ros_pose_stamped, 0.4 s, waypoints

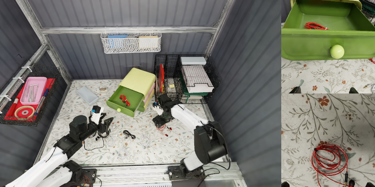R 285 -197 80, 16 9 -98, 51 -86 0, 90. L 264 132 200, 74 -57 -35, -58 -81 10, 54. Camera -115 -48 877, 63 -2 -78, -3 -100 0
right_pose: {position: {x: 0.2846, y: -0.1973, z: 0.0797}, orientation: {x: -0.960, y: -0.263, z: -0.091, w: 0.024}}
right_gripper: {position: 0.0896}
left_pose: {position: {x: 0.2639, y: 0.1315, z: 0.1998}, orientation: {x: 0.791, y: -0.222, z: 0.528, w: 0.213}}
left_gripper: {position: 0.0539}

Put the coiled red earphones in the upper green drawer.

right_pose: {position: {x: 0.2809, y: -0.2002, z: 0.0739}, orientation: {x: -0.962, y: -0.260, z: -0.085, w: 0.024}}
right_gripper: {position: 0.0902}
left_pose: {position: {x: 0.2638, y: 0.1316, z: 0.1997}, orientation: {x: 0.793, y: -0.220, z: 0.527, w: 0.213}}
left_gripper: {position: 0.0543}
